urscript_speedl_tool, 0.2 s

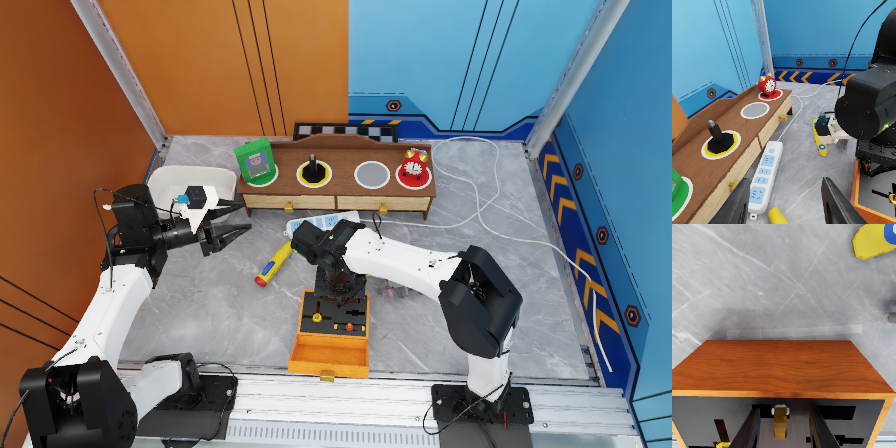R -6 822 332, -1 100 1, 100 2 -8, 33. L -195 638 427, 91 15 39, 37 12 -92, 50. Camera 905, -1 84 54, 100 2 0

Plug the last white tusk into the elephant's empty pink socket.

speedl(in_tool([0.000, 0.000, 0.000, 0.00, 0.00, 0.00]), a=5) # right
rq_move(168) # right
speedl(in_tool([0.000, 0.000, 0.000, 0.00, 0.00, 0.00]), a=5) # left
rq_move(119) # left
